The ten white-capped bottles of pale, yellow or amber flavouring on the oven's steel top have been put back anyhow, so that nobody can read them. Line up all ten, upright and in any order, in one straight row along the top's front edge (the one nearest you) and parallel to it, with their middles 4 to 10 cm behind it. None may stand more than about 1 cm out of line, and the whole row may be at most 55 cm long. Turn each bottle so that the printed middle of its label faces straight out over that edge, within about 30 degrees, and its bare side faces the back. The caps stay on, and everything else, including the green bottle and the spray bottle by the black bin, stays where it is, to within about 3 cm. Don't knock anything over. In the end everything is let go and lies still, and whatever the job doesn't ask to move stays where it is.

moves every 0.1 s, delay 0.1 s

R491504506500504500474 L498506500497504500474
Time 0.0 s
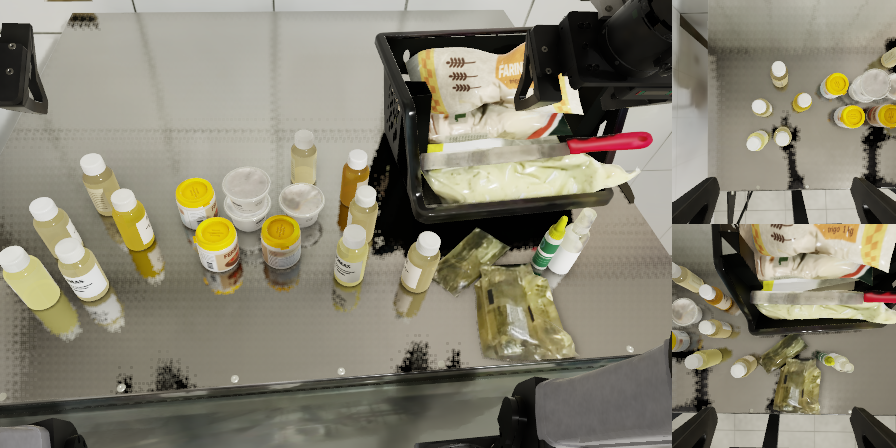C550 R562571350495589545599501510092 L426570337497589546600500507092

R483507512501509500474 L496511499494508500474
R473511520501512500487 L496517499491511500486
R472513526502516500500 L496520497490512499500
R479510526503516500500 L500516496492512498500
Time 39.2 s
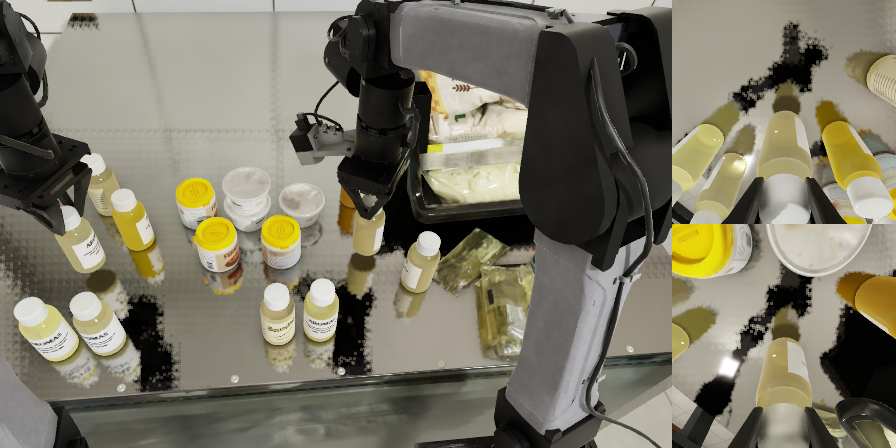C550 R519621356502600496545502589029 L424621344502600496537503593029

R494485478503532501490 L524485487503527500490
R494486478503532502490 L524486487504526500490
R494487478503532502490 L525486488504526500490
R494488478504532502490 L525487488504527500490
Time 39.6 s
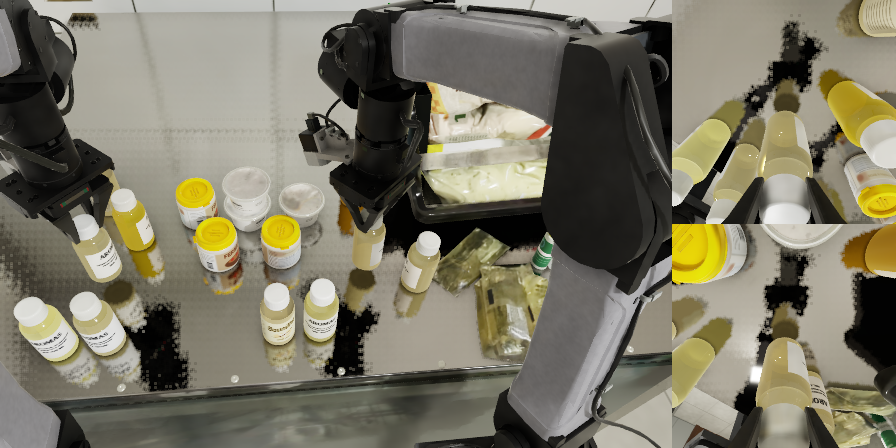C550 R518620349503600496568501573029 L431620340502600495560503580029

R493488479504532502490 L524488489504527500490
R493489479504532502490 L523489489504526500490
R492490481505532502490 L523490488504526500490
R492491481505532503490 L522490488504526500490
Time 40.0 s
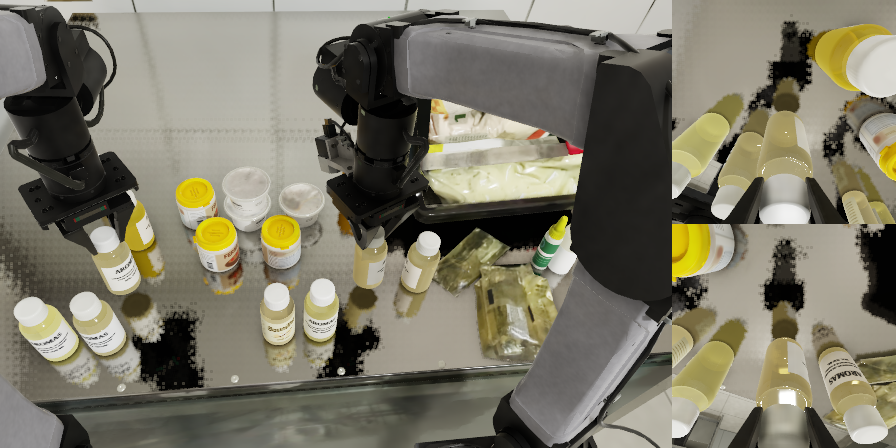C550 R518620341504600495586499552029 L439620335501600494578503562029

R491492483505533503490 L520490488505526499490
R491493486505533503490 L516491488505526499490
R490493488506533504490 L514492488505526499490
R490493489506532504490 L513492488505526499490
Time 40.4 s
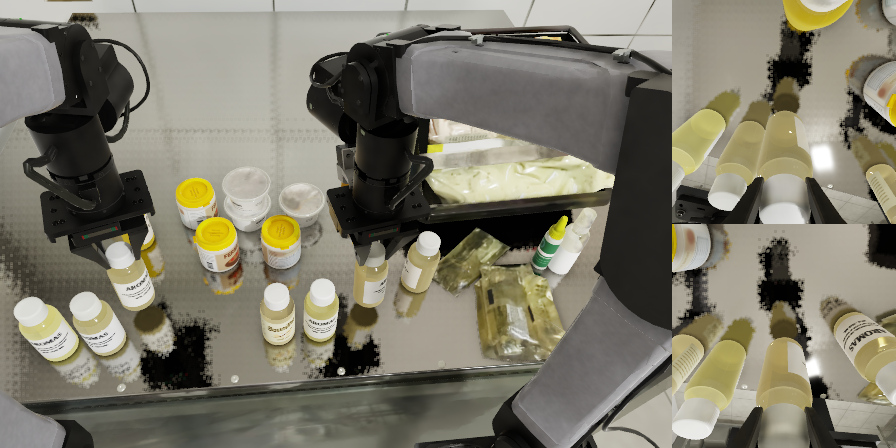C550 R518620334505600495597497525029 L444620330500600494591502541029

R490493489506532504490 L512493488505527499490
R490493491505532504490 L509493489505527499490
R491495492505533504490 L508493490506527499490
R491496493505533504490 L506494491506527499490
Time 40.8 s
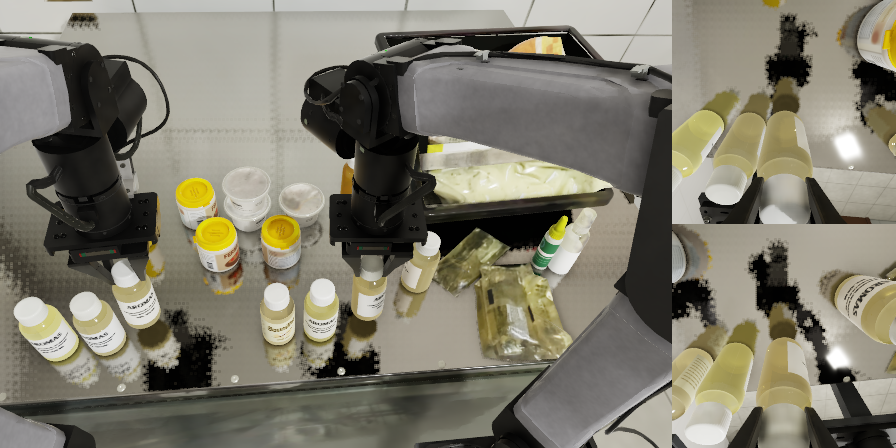C550 R518621330505600495600495497029 L447621324500600493599501517029

R491496494505532504490 L505495493506527499490
R491496495505532504490 L504496496506528499490
R491497497505532504490 L504497498506528499490
R492498497505532504490 L504498501506528498490
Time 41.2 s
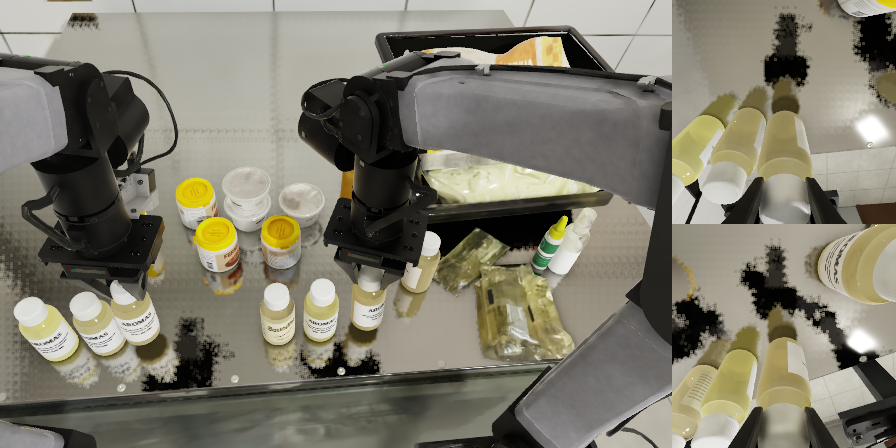C550 R518622327505600495595494468029 L448622320500600492600500493029

R492498498505532504490 L504499502506528498490
R493498499505532504490 L503499504507528498490
R493498500505531504490 L503500504507528498490
R493498500505531504490 L504499506507528498490
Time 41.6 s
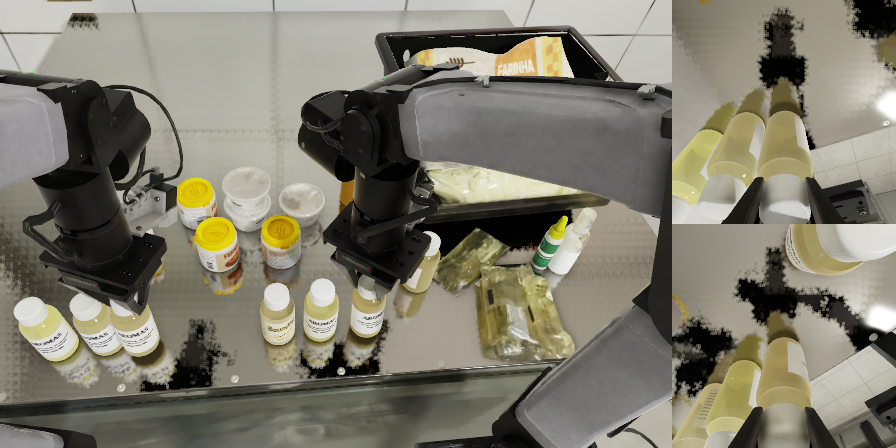C550 R518624326505600495581494442029 L448624317499600492595498468029

R493498500504531504490 L504498507507529498490
R493498500504528504490 L504499507507525498490
R493499500504524504490 L503500506507521499490
R493498500504518504490 L503499506507515499490
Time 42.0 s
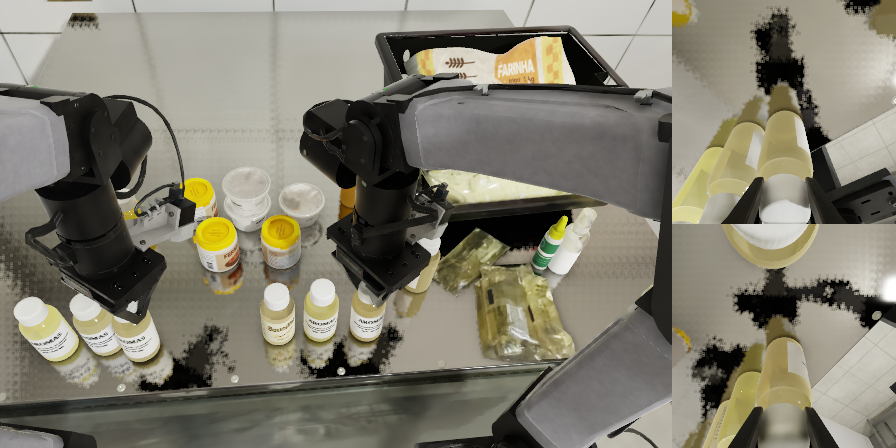C550 R518626325504600496563494423029 L448626317499600492584496447029

R493497500504512503490 L503497507507510499490
R493497500503507503490 L503496508506506499490
R494497501503504503490 L503496508505504499490
R494497501503502503490 L504496508505503499490
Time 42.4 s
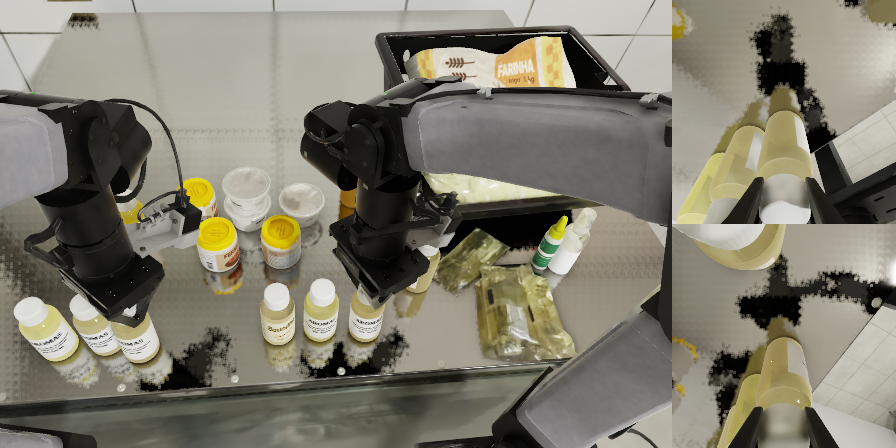C550 R518626325503600496554495416029 L448626316499600494580497440029

R494497501503502503490 L504496508505503499490
R494497501503501503490 L503496508505502499490
R496497501 L502496506504501499490
R497497501 L501497503
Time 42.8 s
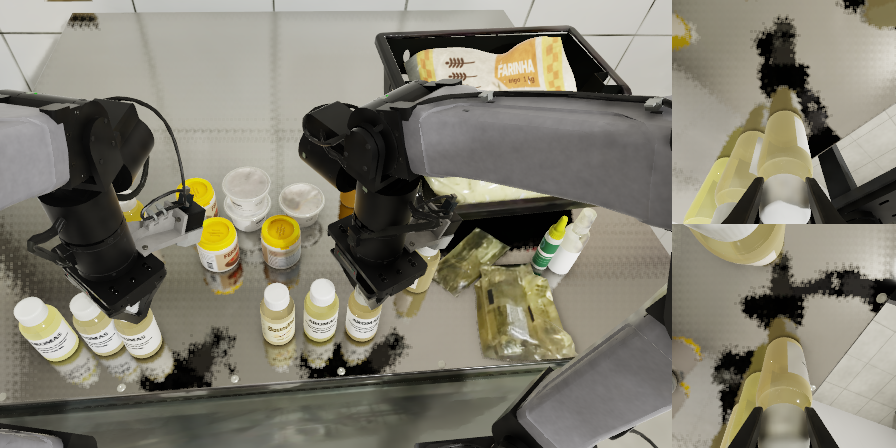C550 R517626325502600498553497415029 L448626318499600496578499437029

R499497500 L501497501
R499498500
hold
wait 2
R500500500499500500521 L501500500500500500520
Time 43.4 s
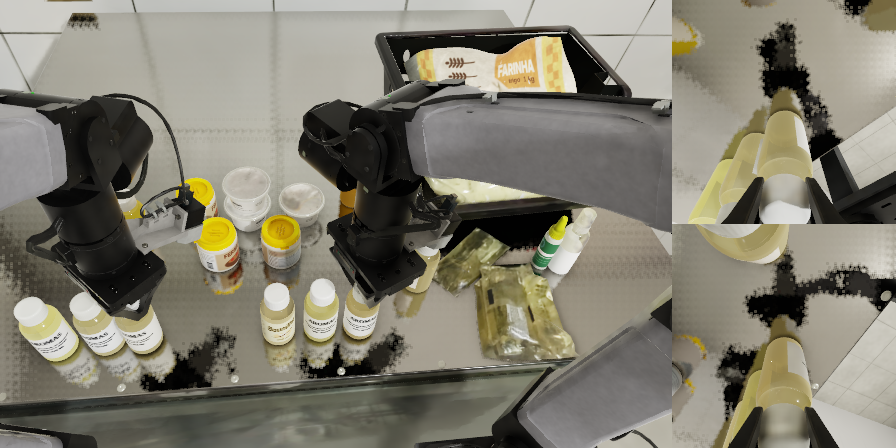C550 R517626325501600499553499415029 L448626318499600498578500437029

R500502500499500500521 L501502500500500500520
R500502500500500500514 L500502500500500500514
R501502500 L500502500
R501498500500499499500 L500497500500493500500
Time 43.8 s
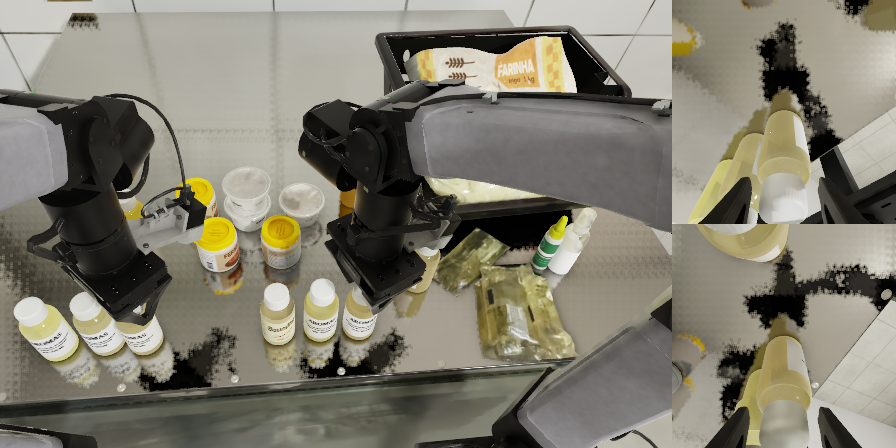C550 R517626325500600499553499415048 L449626318499600498578500437047

R501493500500497499500 L500491500500487500500
R501490500500496499500 L499486500500481500500
R501485500500496499500 L499481500500477500500
R503481500499495499500 L498476504499475500500
R505479500499494498500 L496473506499474500500
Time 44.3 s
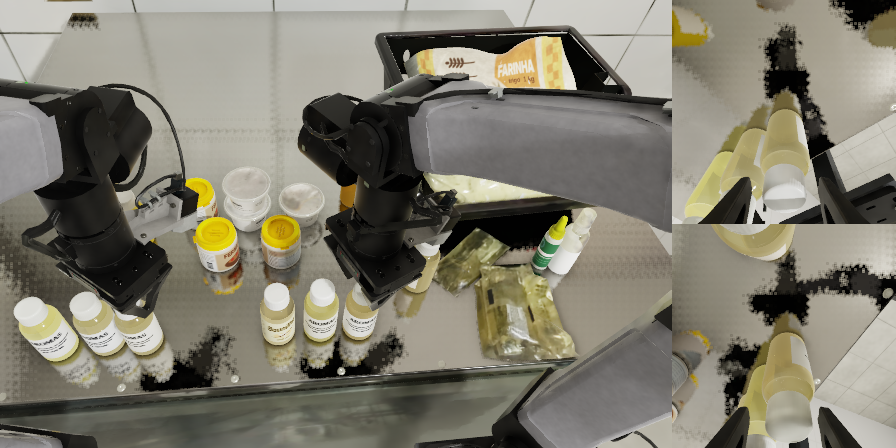C550 R516623326499600500554501416048 L449622319499600500585500448047

R509479502498494498500 L492476518498475500500
R514481504498494497500 L487484527496476500500
R515485503497495497500 L486493525494480500500
R520489508497495497500 L486498528494482500500
